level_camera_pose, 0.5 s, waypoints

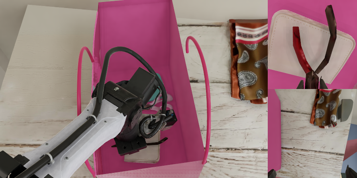R 296 499 220, -3 88 47, 100 -1 9, 92. L -6 745 203, 12 99 -2, 30 -6 -95, 18. Camera 802, 0 91 42, 100 0 0
R574625305497588547600499509092 L498686301512599498530494405018

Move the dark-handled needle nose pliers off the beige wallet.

L500679304516599502530498405013
